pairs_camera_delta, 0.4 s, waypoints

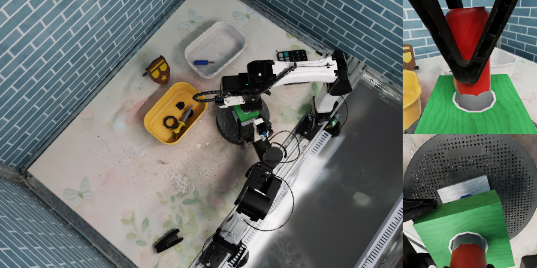R 157 -100 1301, -1 27 96, -12 -96 27, 26. L 170 -57 1346, -38 -89 24, 93 -37 9, 72. Camera 1417, 0 -27 -96

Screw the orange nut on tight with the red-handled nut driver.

R: position x=+2 y=+2 z=+5 rotation rx=-0.6 ry=+15.7 rz=+54.2 grip=-26 | L: rotation rx=+0.0 ry=-0.1 rz=+0.0 grip=-41
